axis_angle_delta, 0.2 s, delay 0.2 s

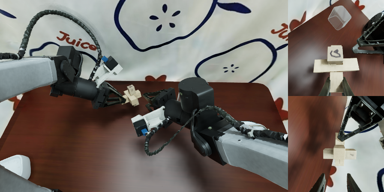R 314 24 109, 53 72 -45, 43 23 87, 37. L 322 112 99, 12 -80 -59, -76 -46 47, 19. Camera 56 2 552, 52 7 -85, 8 -100 -4

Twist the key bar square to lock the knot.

right position: 1.2 1.2 0.8; rotation: 0.19 -0.98 0.00 3.1; gripper: 3.6
left position: 1.0 -0.2 0.4; rotation: -0.11 -0.99 0.03 2.9; gripper: 0.0
